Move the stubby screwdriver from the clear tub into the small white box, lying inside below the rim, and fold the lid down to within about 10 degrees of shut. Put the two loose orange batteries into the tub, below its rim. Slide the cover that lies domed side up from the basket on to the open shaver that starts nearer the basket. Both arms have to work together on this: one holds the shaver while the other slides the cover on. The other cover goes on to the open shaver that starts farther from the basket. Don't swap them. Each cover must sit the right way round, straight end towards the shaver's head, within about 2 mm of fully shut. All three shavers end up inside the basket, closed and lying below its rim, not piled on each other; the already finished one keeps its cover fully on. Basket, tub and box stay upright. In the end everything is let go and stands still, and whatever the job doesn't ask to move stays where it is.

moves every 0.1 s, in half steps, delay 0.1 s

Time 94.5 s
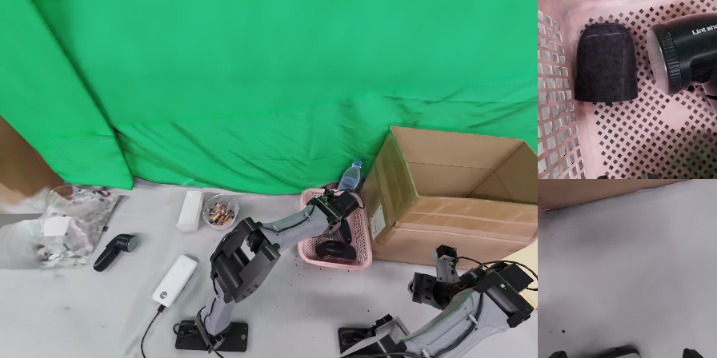C551 R606669293508595531595502469067 L546684349511590542596501473022

L509484513510498495500
L507490510506498498500
L502496504
hold
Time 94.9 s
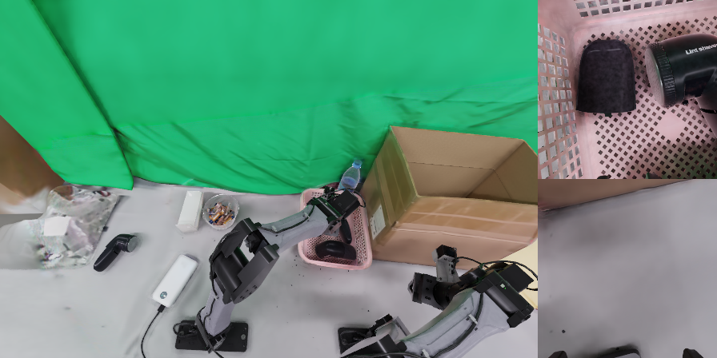C551 R606669293508595531595502469067 L547682350512588545596500474022

hold
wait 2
L507518512500500498495
L513536523498498496495
L516556533
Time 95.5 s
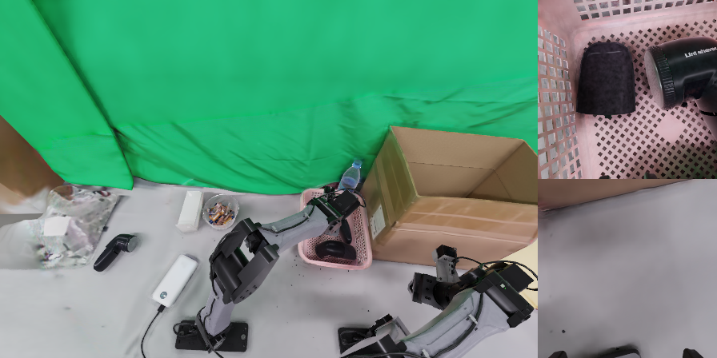C551 R606669293508595531595502469067 L548682351514588546596499474018

L516580539
L514592539494498502500
L511588541494500500500
L510566533
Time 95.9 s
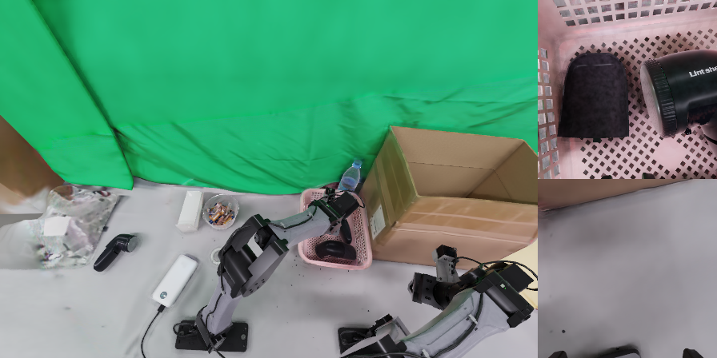C551 R606669293508595531595502469067 L550691355513588546597499475018

L510554527
L509550521494502500500
L507552518494504502500
L505546514492504502500
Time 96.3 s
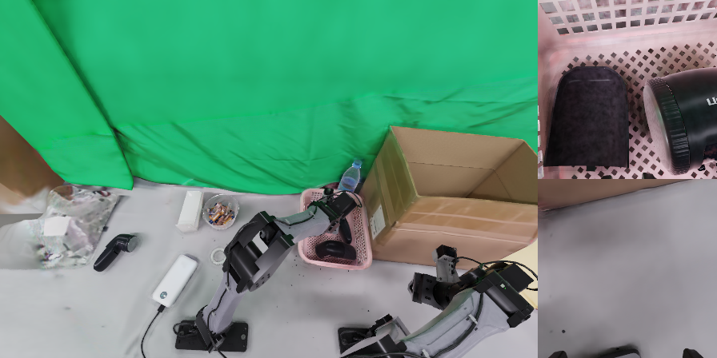C551 R606669293508595531595502469067 L551695358513587547597498476018

L503536512494504502500
L503528510494504500500
L503528510494504500500
L500528508494504502495
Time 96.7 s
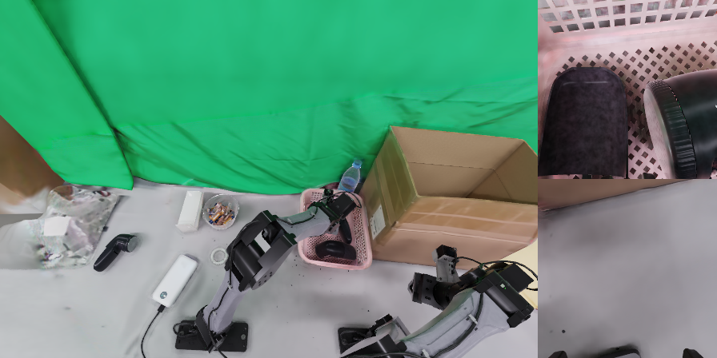C551 R606669293508595531595502469067 L551696358514587547597498477018

L500528508494504502495
L498526506494504502493
L500518502496504502494
L502506500498502500495
